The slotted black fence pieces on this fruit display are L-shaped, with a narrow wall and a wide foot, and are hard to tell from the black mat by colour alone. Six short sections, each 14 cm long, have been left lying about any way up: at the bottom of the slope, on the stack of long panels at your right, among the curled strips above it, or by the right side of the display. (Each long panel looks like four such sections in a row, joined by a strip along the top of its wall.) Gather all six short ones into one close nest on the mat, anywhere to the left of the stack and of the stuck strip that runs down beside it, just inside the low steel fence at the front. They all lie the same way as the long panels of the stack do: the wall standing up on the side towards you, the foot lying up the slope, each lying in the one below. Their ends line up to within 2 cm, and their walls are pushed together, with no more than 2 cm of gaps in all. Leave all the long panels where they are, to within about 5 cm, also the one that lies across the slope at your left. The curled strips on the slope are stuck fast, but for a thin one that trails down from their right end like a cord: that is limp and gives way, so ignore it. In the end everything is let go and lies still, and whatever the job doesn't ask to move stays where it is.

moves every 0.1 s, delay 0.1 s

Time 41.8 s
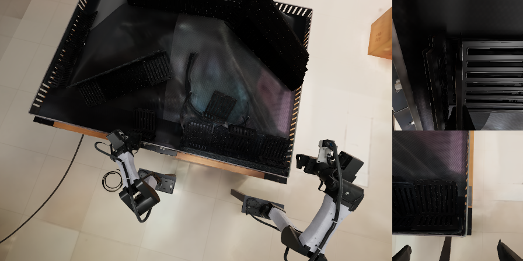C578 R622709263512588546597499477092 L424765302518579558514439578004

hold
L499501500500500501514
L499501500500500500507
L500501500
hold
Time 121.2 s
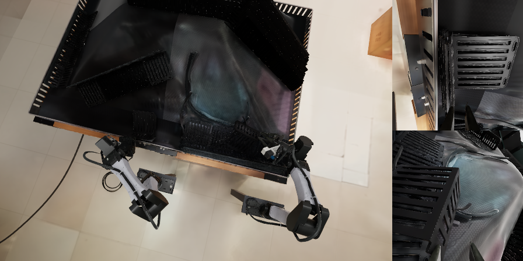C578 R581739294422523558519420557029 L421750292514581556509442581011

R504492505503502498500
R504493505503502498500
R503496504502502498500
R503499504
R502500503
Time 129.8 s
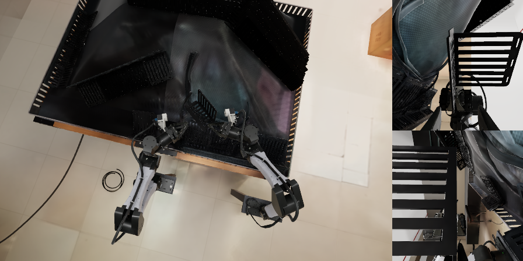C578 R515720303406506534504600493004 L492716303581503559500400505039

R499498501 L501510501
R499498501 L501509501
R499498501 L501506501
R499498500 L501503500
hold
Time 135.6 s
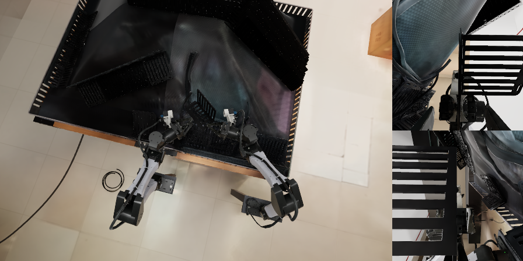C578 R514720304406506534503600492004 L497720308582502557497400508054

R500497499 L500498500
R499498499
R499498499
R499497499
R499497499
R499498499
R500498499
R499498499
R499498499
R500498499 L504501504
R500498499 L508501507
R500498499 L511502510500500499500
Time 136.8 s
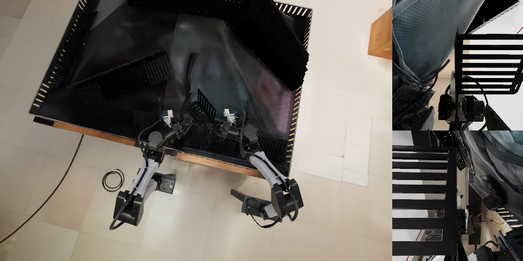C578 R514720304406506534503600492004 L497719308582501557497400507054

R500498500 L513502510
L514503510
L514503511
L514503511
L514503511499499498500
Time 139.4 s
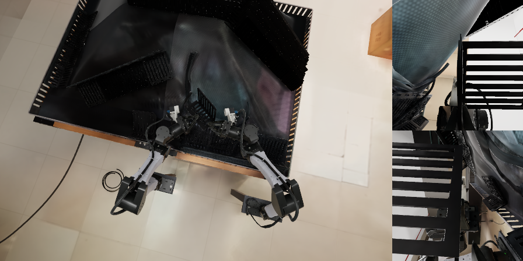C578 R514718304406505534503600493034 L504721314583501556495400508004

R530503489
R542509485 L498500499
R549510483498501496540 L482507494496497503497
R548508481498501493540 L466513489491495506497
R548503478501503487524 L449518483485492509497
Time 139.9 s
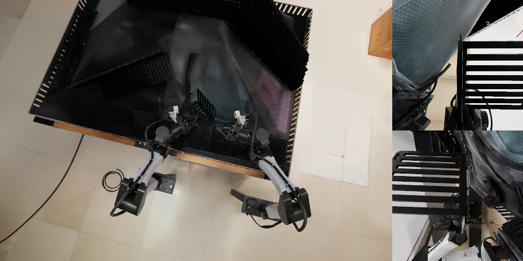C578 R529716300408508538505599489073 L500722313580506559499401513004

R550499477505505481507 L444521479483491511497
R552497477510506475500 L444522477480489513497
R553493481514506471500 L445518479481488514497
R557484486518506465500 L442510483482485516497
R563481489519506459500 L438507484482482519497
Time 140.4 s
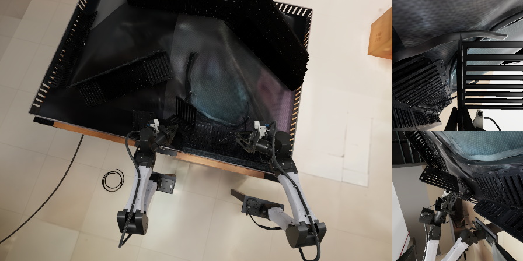C578 R551716286419540543533592477080 L474735303562546563510415552004

R566482491519504458500 L434511485482480520497
R566486494517503459500 L430515487483478522497
R560492496513501466500 L433517488485480521497
R553496497510500472500 L436519487486482519497
R535500501507498481500 L444518488489486515497
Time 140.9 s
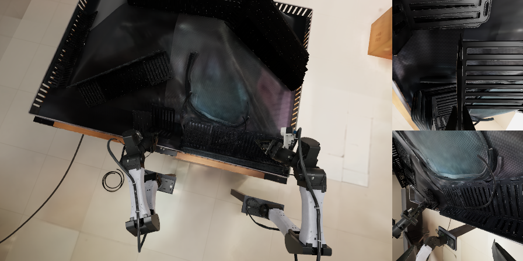C578 R572708279443563553565573482080 L451741296532573560510434575004

R519503504505497489500 L452516488491490511497
R508506505503497494500 L471510492494495507497
R506507505501499497500 L486505496497498504497
R505507504 L495501498
R505507504 L497500498
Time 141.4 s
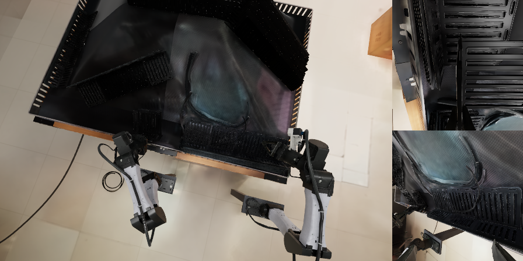C578 R578707279450566556574566487080 L437746293516581556509442581004

R504507504 L497500499
R502507503 L498500499
R501507502 L498500499
R501508502
R501507501
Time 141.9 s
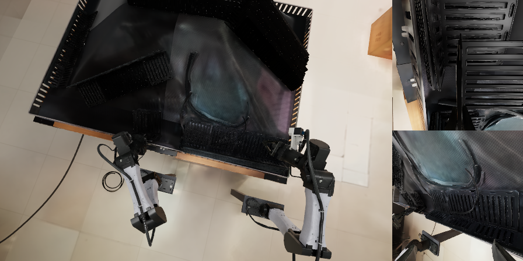C578 R579707279451566556575565489080 L436746293516582556509443581004

R500506501
R499503500
hold
hold
hold
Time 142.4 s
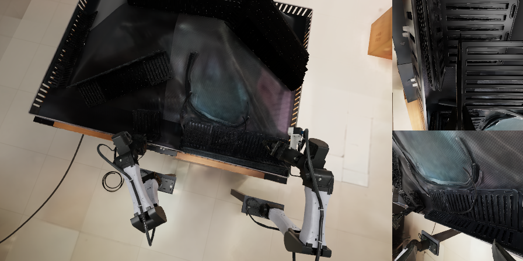C578 R579708280451567555575565488080 L436746293516582556508443582004

L489505502
L477510505
L471518509500501500497
L471520514502503501497
L482524514502505500497
L492527512502505499497
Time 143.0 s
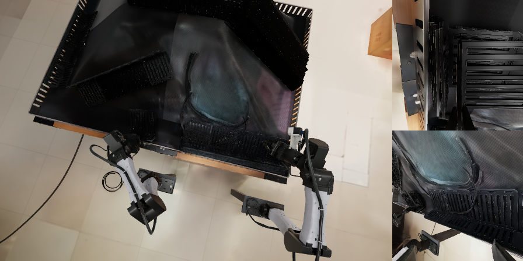C578 R579708280451567555575565488080 L423752297512583555504445583004

L503526509501505498497
L509525505500503497497
L511518502499503497497
L511513499499502497497
L511510498499502497497
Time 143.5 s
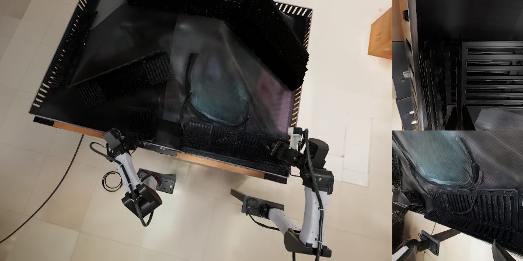C578 R579708280451567555575565488080 L421757300512582556506443582004

L510510498499502497497
L510509498499502497497
L510509498499502497497
L509507498499502498497
L506504499
L503502500
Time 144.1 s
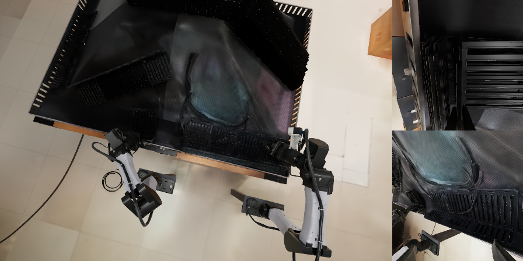C578 R579708280451567555575565487080 L423760300514583555507444583004

hold
L501500500501500500514
L501500500500500500507
hold
hold
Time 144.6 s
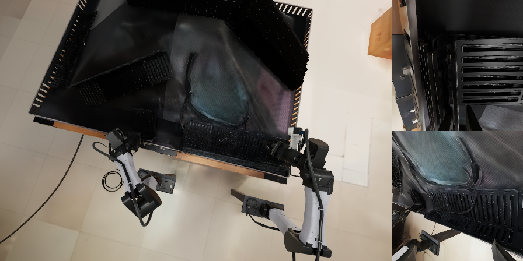C578 R579708280451567555575565487080 L424760300515582555507444582011

hold
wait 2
L497490493
L495480486
L491464481
L485451480505501504500
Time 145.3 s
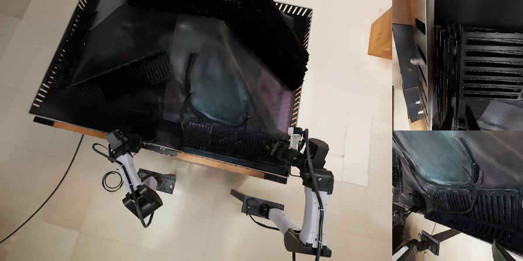C578 R579708280451567555575565487080 L425757294518584551503448585011

L486462489506502505500
L489476499507503505500
L494489502504503504500
L496492501503502502500
L495492501502501502500
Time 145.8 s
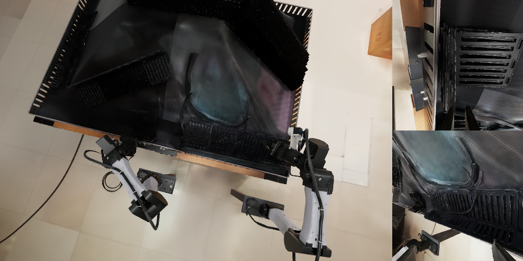C578 R579708280451567555575565487080 L423749291516583554505445583011

L495492501502501502500
L495493501
L497496501
hold
hold
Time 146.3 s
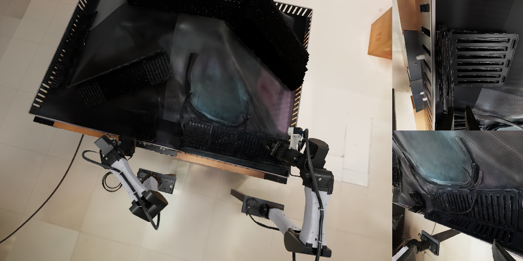C578 R579708280451567555575565487080 L422747292515582555507443582011

hold
hold
L502504509495500500489
L503508517490500501489
L504519523482500501500
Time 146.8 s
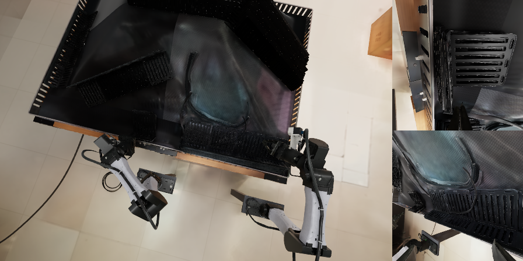C578 R579708280451567555575565487080 L422748294517583552509446583000

L502527524477499503500
L500532519480497504500
L499534513486496505500
L498530508492495504500
L500529505495496503500
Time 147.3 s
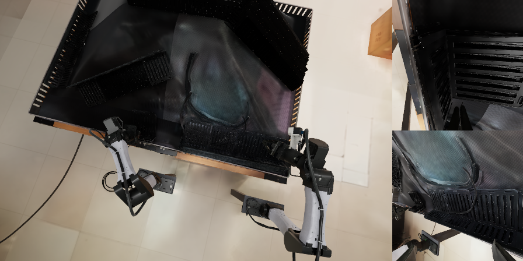C578 R579708280451567555575565487080 L424757304516592536512462592000

L502527494495496501500
L504525486494497500500
L503521483495498500500
L501518484496498501500
L501513488497499502500
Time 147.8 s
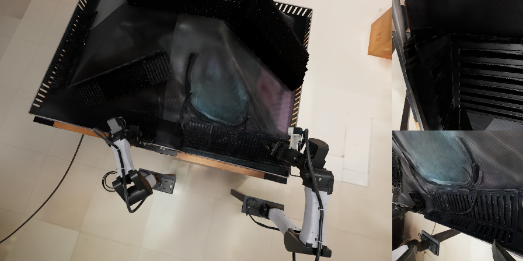C578 R579708280451567555575565487080 L425763302517593533511465593000

L499509491498499502500
L498506493499499503500
L498506493499499503500
L499506493499499503500
L499506494
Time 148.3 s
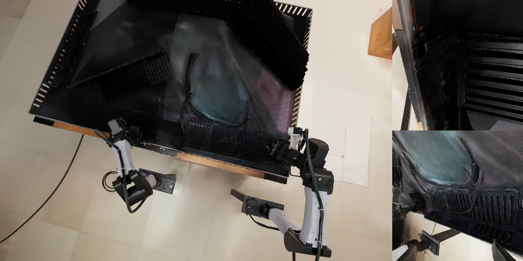C578 R579708280451567555575565487080 L425764301517593533511465593000

L499505495
L499503497
L500503497
L500502498
hold
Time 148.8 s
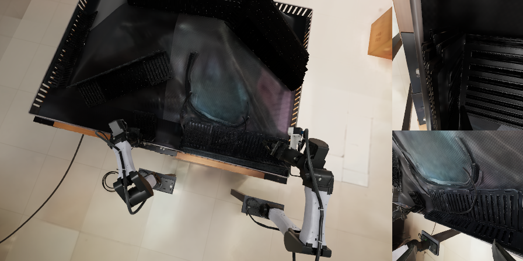C578 R579708280451567555575565487080 L425765300514593532511466593000

L499486498
L497471498
L493452490500500500540
L487440485503500501540
L485438480505501502540
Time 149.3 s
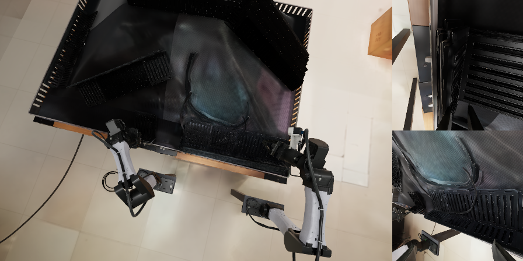C578 R579708280451567555575565487080 L424754295516594529508470595038

L486442480505502503531
L490459492506503503521
L494476502506504503507
L499488505504504501500
L500491504503503500500
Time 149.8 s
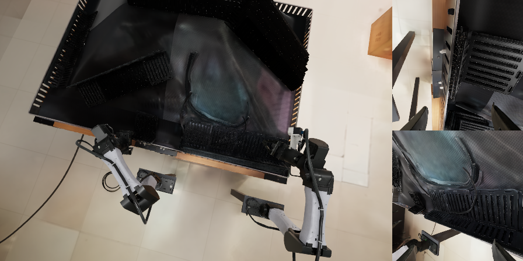C578 R579708280451567555575565487080 L420742288513594530509469595069

L500491504503502499500
L500491504503501499500
L500492505
L501496504
L501498502
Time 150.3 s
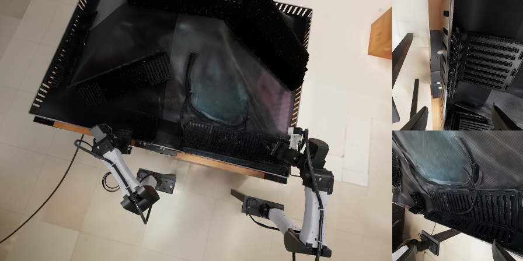C578 R579708280451567555575565487080 L420740289513594533511466593069

hold
hold
hold
hold
hold
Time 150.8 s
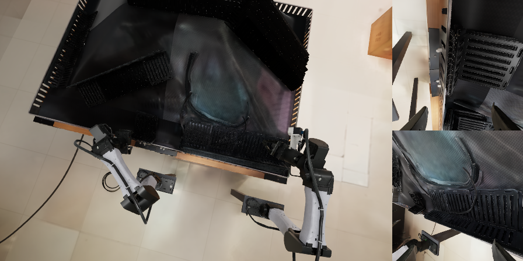C578 R579708280451567555575565487080 L420740289514593533510466593069

hold
hold
hold
hold
hold
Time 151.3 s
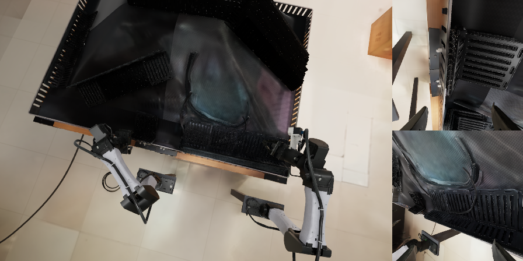C578 R579708280451567555575565487080 L420740289514593533510466593069

hold
hold
hold
hold
hold
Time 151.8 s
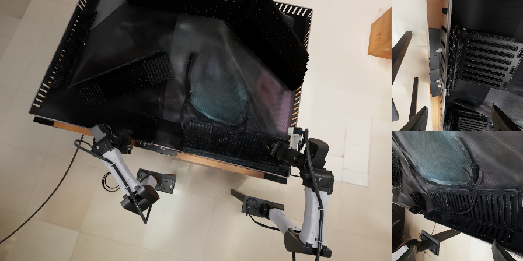C578 R579708280451567555575565487080 L420740289514593533510466593069

hold
hold
hold
hold
hold
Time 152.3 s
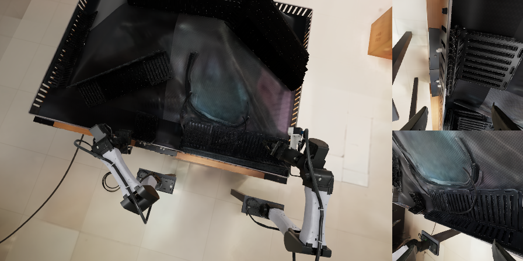C578 R579708280451567555575565487080 L420740289514593533510466593069

done
